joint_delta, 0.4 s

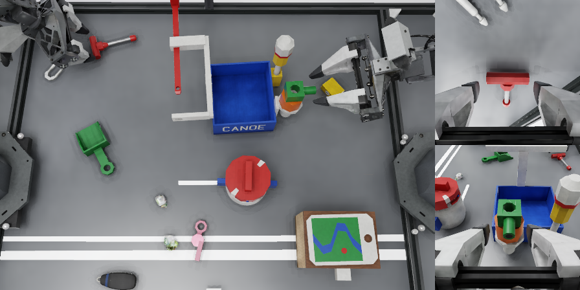R joints -66 -8 63 93 59 -142, 155 -195 142, -7 93 -37, 100 8 1, 45. L joints 72 9 41 -46 32 -88, 314 287 32, 13 -44 -89, 95 31 -1, 64. Camera -158 -16 821, 29 1 -96, 0 -100 -1

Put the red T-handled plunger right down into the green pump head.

R500500500500500500501 L490524495473481523501
